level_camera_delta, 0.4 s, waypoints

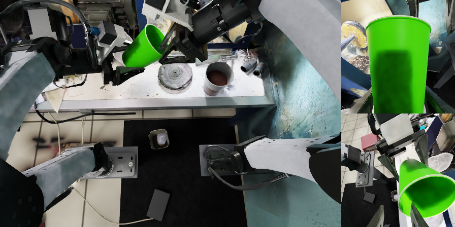R -13 343 238, -75 66 -8, 6 18 98, 35. L -89 404 266, 90 33 28, 27 8 -96, 66. Camera 975, 0 96 28, 100 0 0

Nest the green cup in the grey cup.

R489507498499504498499 L500500500500500500495
